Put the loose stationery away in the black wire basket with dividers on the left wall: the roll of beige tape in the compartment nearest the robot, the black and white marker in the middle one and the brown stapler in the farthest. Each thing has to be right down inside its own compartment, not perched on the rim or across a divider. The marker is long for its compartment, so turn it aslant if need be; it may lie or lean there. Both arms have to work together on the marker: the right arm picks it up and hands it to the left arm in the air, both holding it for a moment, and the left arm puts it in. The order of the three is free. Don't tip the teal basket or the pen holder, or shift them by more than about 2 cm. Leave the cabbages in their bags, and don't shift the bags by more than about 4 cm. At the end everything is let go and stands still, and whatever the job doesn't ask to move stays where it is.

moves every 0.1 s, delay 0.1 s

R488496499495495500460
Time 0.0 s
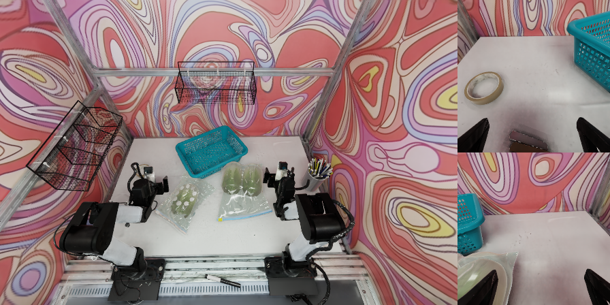C550 R558695384501521598600502499090 L408704376490541591600505508090

R477492498491489499460
R464482491487483499466
R453475485485478500486
R441482471479474500493
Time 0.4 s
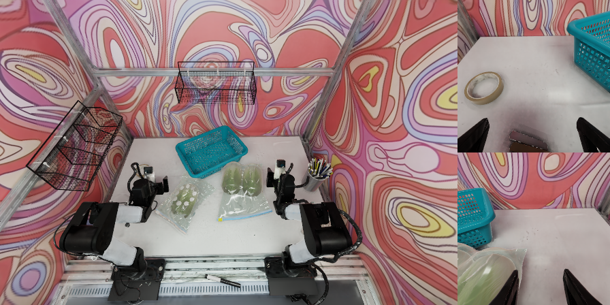C550 R551688382490528595600502510038 L408704376490541591600505508090

R433494460473472499500
R427506450469471498500
R426512444468472497500
R429514438469474495500
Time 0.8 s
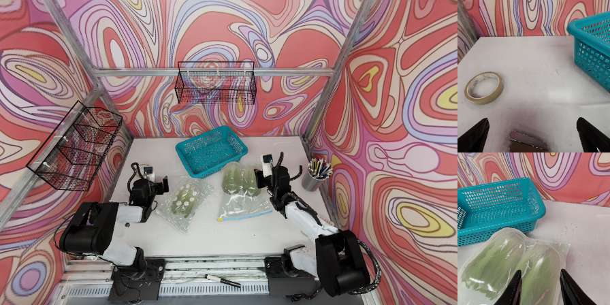C550 R528683371464547580592506538037 L408704376490541591600505508090

R433512435471476494500
R439508433474478493500
R444505432476480491500
R450505429478482489500
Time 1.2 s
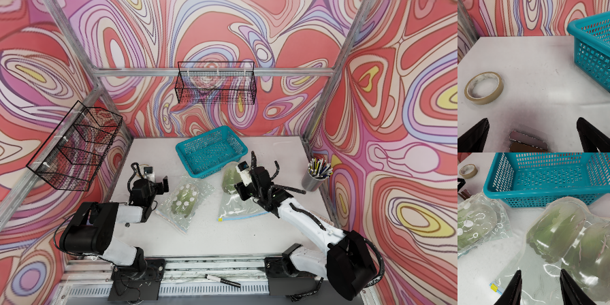C550 R505684350448567553578513561037 L408704376490541591600505508090

R455507428480483486500
R465507424482484483500
R472506423485484481500
R482505421488484479500
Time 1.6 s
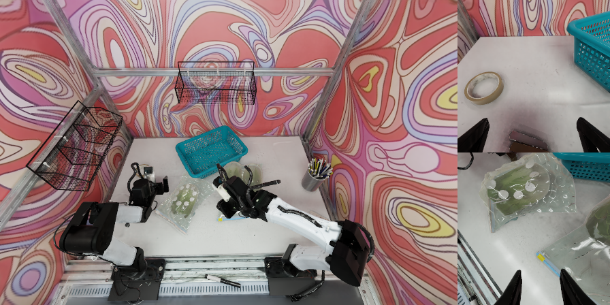C550 R488685325448582526563515576037 L408704376490541591600505508090

R488506420490484478500
R497510420493484476500
R503513420495483475500
R509523424497483474500
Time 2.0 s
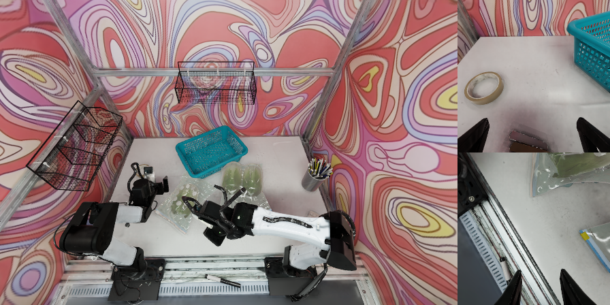C550 R482687301460591509547511588037 L408704376490541591600505508090

R511531428498483475500
R515539436500485476500
R516542441502485477500
R512526465502492485500
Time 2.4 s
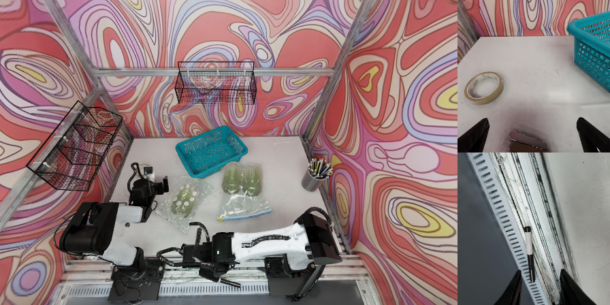C550 R484700273487599500525503597037 L408704376490541591600505508090

R507510486502497492500
R502496500
R501493503
R502494504
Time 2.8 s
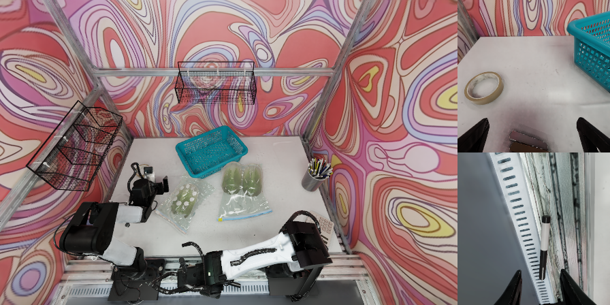C550 R485704268492600500520501598037 L408704376490541591600505508090

R502494504
R502494504
R503495504
R502494504
R503495504
R502494504
R502494504
R502494504
R502494504
R503495504
R502496503
R502497502
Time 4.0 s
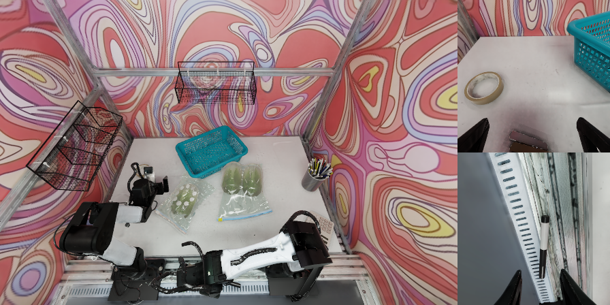C550 R485704268493600500521501598037 L408704376490541591600505508090

R502497502
R501498502
R501498502
R501498502
R501498502
R501498502
R501498502
R501498501
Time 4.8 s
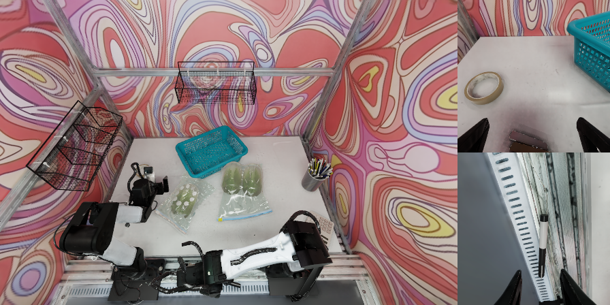C550 R486703268493600501521500598037 L408704376490541591600505508090

R500498501
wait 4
R495513503
R491527505
R491530505
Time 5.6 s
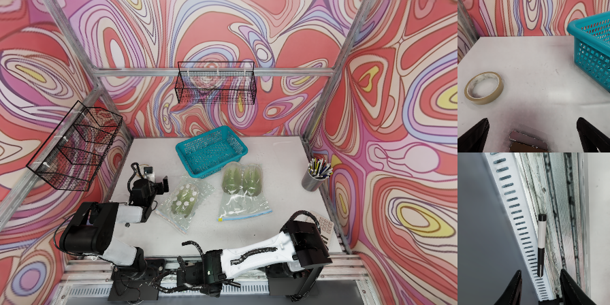C550 R484704269492600501523500597037 L408704376490541591600505508090

R494539505
R495539504
R494537504
R495532503
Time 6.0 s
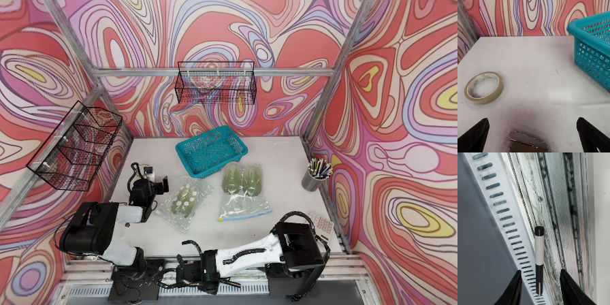C550 R483712271494600502524500597037 L408704376490541591600505508090

R496528501
R499525500
R501523499
R502522500
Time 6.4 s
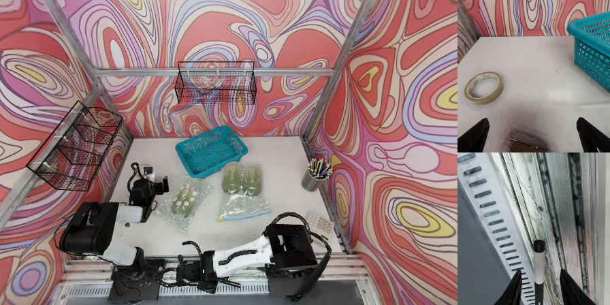C550 R481719272493600502524500597037 L408704376490541591600505508090

R503521500
R504521500
R505521500
R505519500
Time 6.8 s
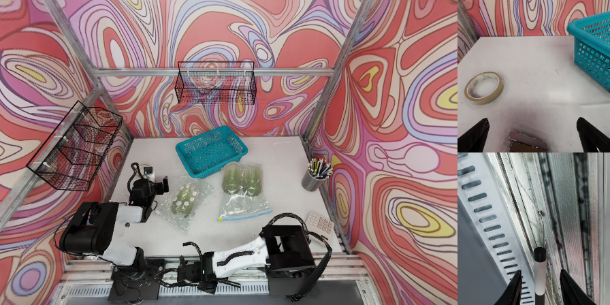C550 R481722272492600502524500597037 L408704376490541591600505508090

R505516500
R505513500
R505512500
R506512500
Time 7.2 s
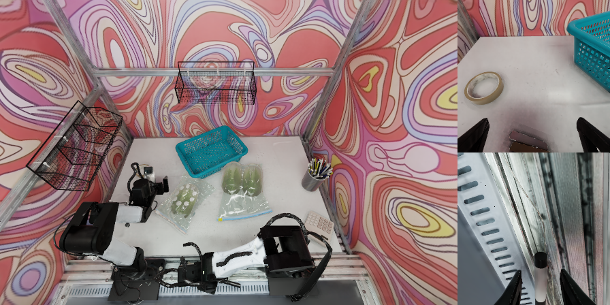C550 R480723272491600502524501597037 L408704376490541591600505508090

R507512500
R507512500
R507512500
R507512500
R507512500500499497500
R506510500
R503506499
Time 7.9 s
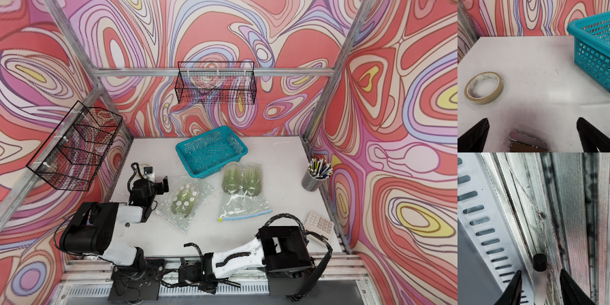C550 R482725272494600502523500597037 L408704376490541591600505508090

R501503499
R501503499
R502503499
R502503499
R502503499
R502503499
R502503499
R502503499
R502502499
R502502499
R502502499500499499463
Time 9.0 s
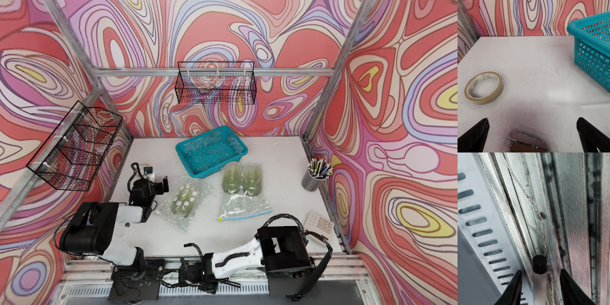C550 R481725272493600502523500597037 L408704376490541591600505508090

R502502499500499499463
R503502500500499499485
R503502500500499499488
R504502500500500499488
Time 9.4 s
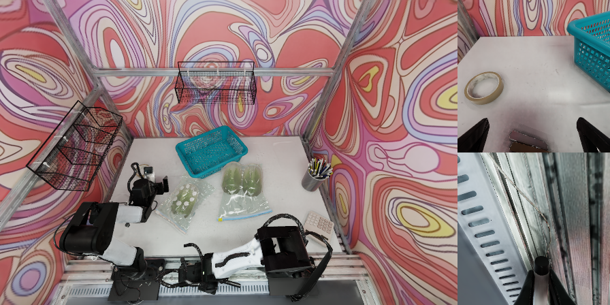C550 R481725272493600501523500597013 L408704376490541591600505508090

R504502501500500499488
R504502500
R504502500
R502487500 L505494499500501499460
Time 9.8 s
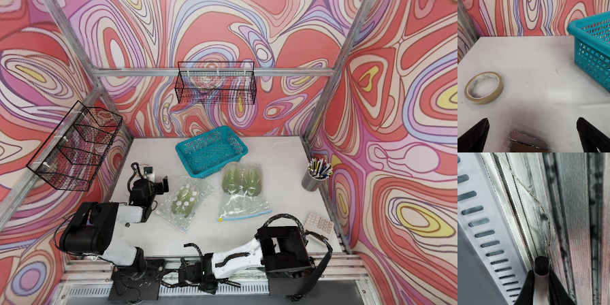C550 R481725272493600501523500597013 L408704376490541591600505508090

R501472500 L511489497500501498460
R499450508499503501490 L518480494499502497479
R495429515497506504490 L524471493500503496500
R494425535493514508490 L525466489500503496500
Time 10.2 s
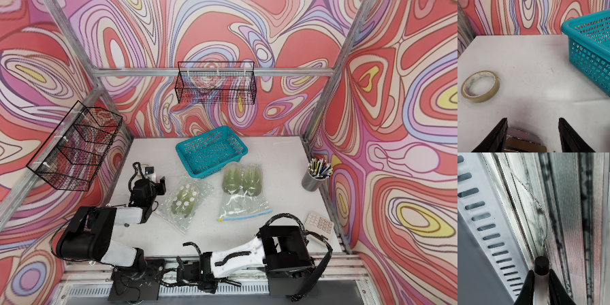C550 R480717274493600501526500597013 L412701374494542591600503505051

R497431551490520509490 L526465485499502495500
R506444560489524509490 L526467479497502495500
R510450560488524510490 L526468476496502495500
R511448555489523514490 L524470475495502495500
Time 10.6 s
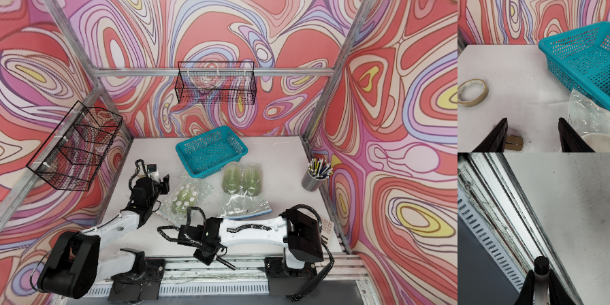C550 R480700295484599497551511585013 L422688368501540592600498500051

R509444555490523517490 L524471474495502495500
R506441555492523520490 L524471474495502495500
R503441556494524522490 L524470474495502495500
R497442557495525522490 L524468475495502495500
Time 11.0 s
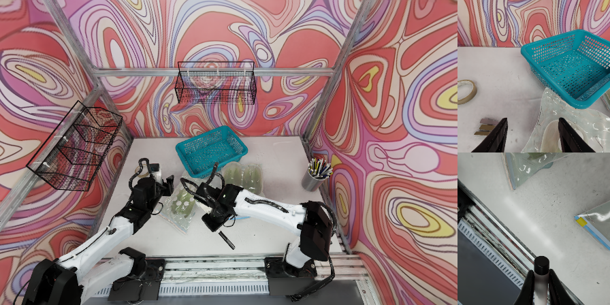C550 R484687317468595498571526565013 L432678361509542590600492494051

R492442558496526523490 L523466475496502494500
R483444560497526524490 L523465476497502494500
R475451562497526523490 L522465476497503495500
R464460564496525523490 L521464476497503495500
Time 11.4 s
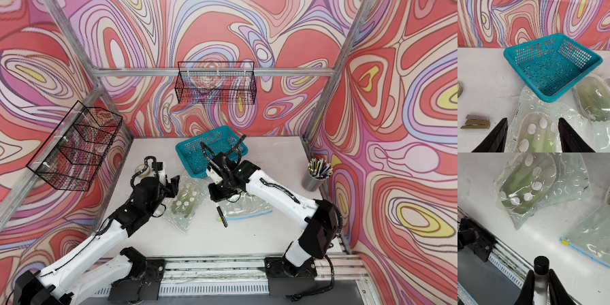C550 R483673336453588507580540545013 L441669355516543589598487488051

R457462566496525524490 L520463476497503494500
R454461568496525526490 L518463474498502494500
R453459570497525527490 L516464474498502494500
R457460566498523527490 L511468475498502495500
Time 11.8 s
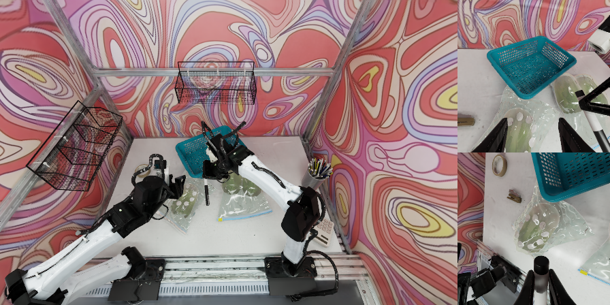C550 R471667360440578519580557517013 L451657347527544586596480480051

R462461561498521527490 L506471477498501496500
R474467539499514521490 L500481484
R483471521500508515490 L497488490
R489474508502503511490 L494494496
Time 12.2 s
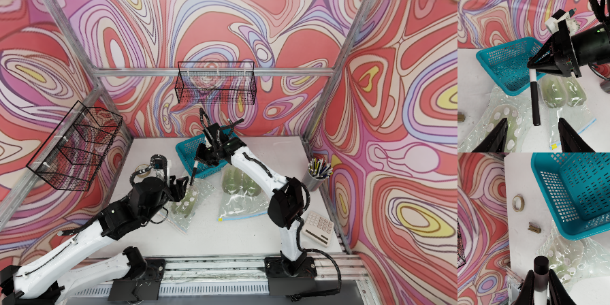C550 R463663375434569528572569500013 L454651342530545584595477478051

R490475504503501509490 L494493497
R491478503503500508490 L496491497
R492479503504499507490 L497490498
R492479502504499506490 L497490498502499498500
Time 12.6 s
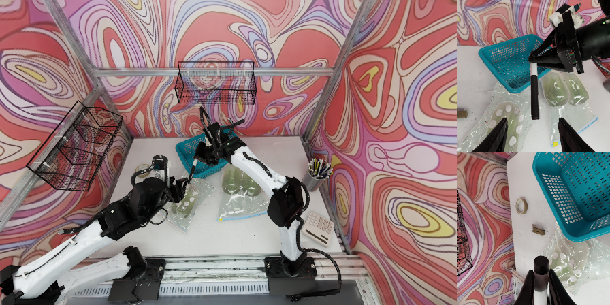C550 R463662375433568529571571499013 L454652342529546584595478479051

R492479503504499506490 L497489498502499498500
R492479503504499506490 L497489498502499498500
R492480502504499506490 L497489498502499498500
R493481502503499506490 L497489498502499498500
R493482502503499506490 L497489498502499498500
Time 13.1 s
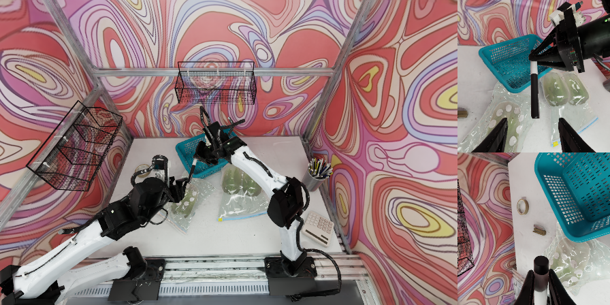C550 R463662375432567529570571499013 L454652342529546584595477480051

R493482502503499506490 L497490498
R493482502503499506490 L498492498
R493482502503499506490 L499497499
R493482502504499506490
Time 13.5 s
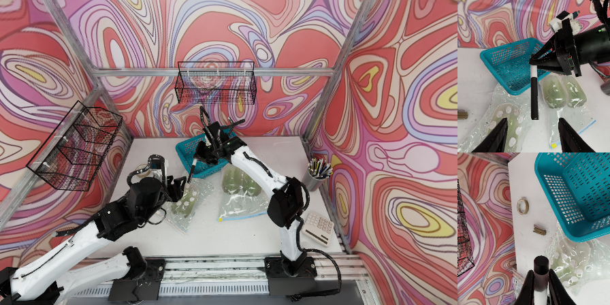C550 R462661375432567529570571499013 L453649341529544585595476480051

R494483502504499505490
R495486502503499504490
R496487501502499503490
R497488501502499503490
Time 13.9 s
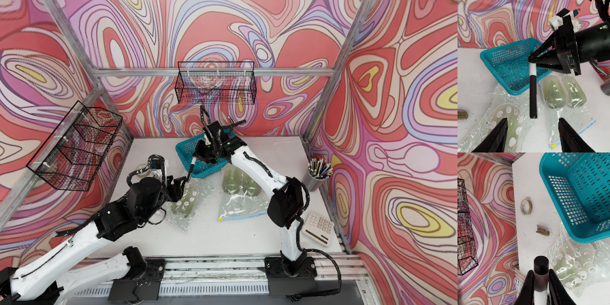C550 R461659376430565530568573501013 L453649341529544585595476480051

R498492501
R498496500
R498496500
R498496500
R498496500
R498496500
R499496501
R499496501 L506507511
R499496501 L512513522
R499496501 L512513521
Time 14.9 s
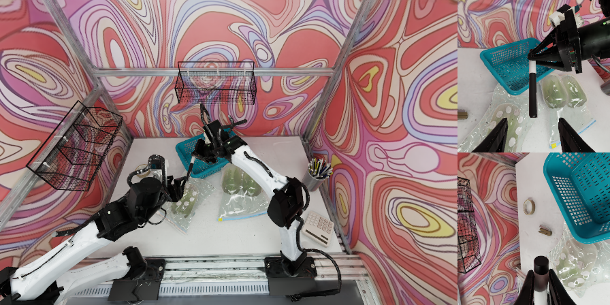C550 R461658375429564530567574501013 L454649343529543585595475480051

R499496501 L513517523
R499496501 L513519521
R499496501 L511516521
R499496501 L510512518
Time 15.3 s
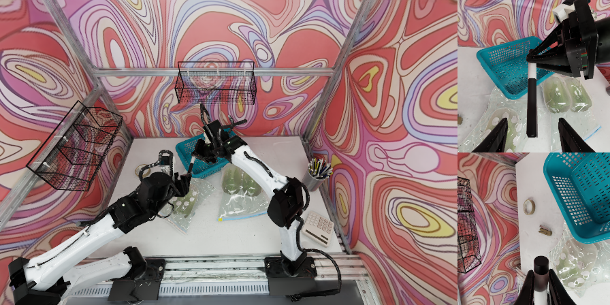C550 R461658375429564530567574501013 L456654350527545585596476482051

R499496501 L509512515501503500500
R499496501 L508511513501503500500
R499496501 L506512512
R499497501 L505513511
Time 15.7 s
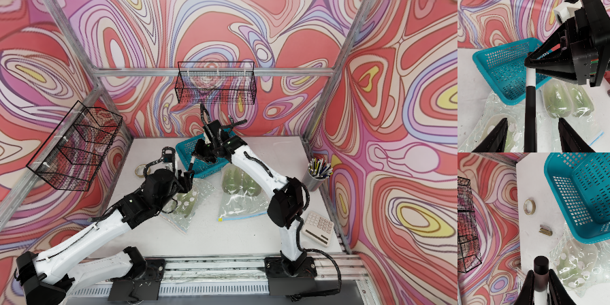C550 R461658375429564530567574501013 L458656353528544585595476482051

R500497501 L505513510
R500498500 L505512510
L505513510
L504512508
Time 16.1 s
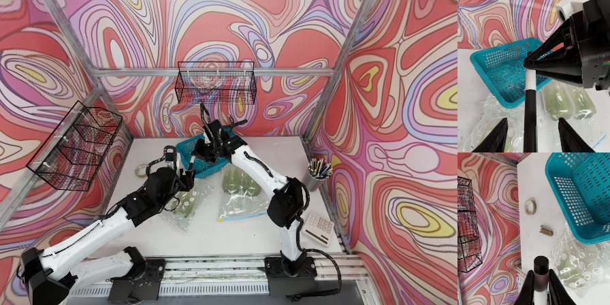C550 R461658376429563530567574502013 L459658356528544585595476481051

L503511506
L502509504
L502508503
L501509502
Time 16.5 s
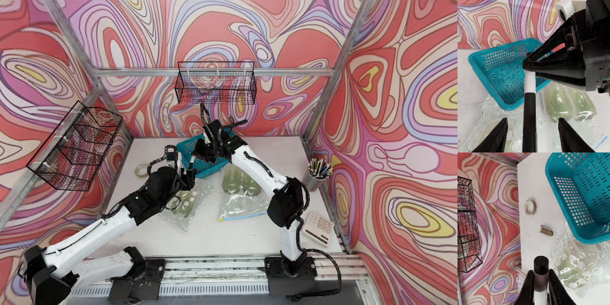C550 R461657376429563530567574502013 L459658357528544585595476481051

L501510502
L501510502
L501509502
L501509502
L501509502
L501509502
L501509502
L501509502
L501508502
L502505502
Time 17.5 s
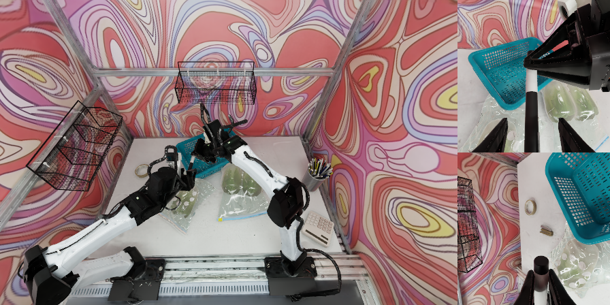C550 R461657376429563530567574502013 L459660357528544585595476481051

L501501501
hold
hold
hold
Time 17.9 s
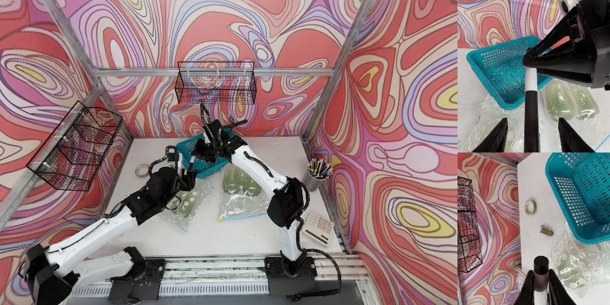C550 R461657376429563530567574502013 L459661357529545585595477480051

L500500500501500499460
L500500500501500499460
L500500500500500500469
L501499499500500500486
